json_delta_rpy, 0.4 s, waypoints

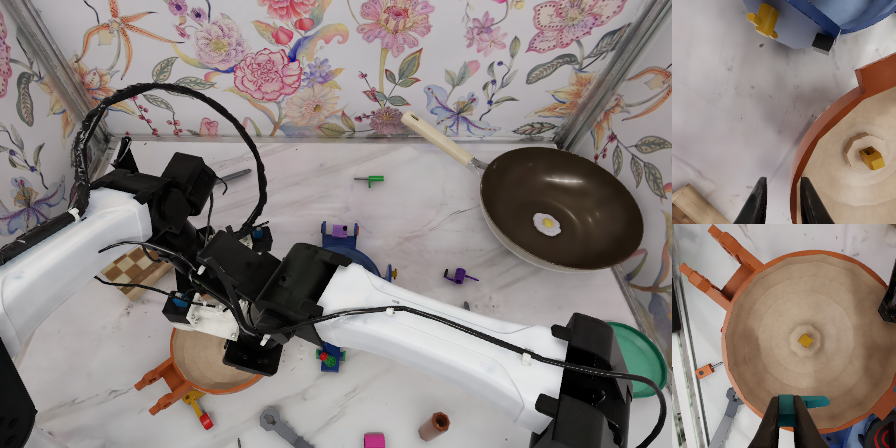R 194 127 139, 5 39 -92, 99 -15 -2, 12. L 311 191 99, 4 -19 -98, -95 -32 3, 25. Camera 8 8 696, 58 -1 -81, 0 -100 1

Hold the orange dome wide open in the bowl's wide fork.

{"right": {"position": {"x": -0.2, "y": 0.0, "z": 0.0}, "rotation": {"roll": 0.0, "pitch": 0.1, "yaw": 0.0}, "grip": 0.00}, "left": {"position": {"x": -3.1, "y": -9.0, "z": -0.8}, "rotation": {"roll": 2.6, "pitch": 3.3, "yaw": -9.1}, "grip": 0.27}}
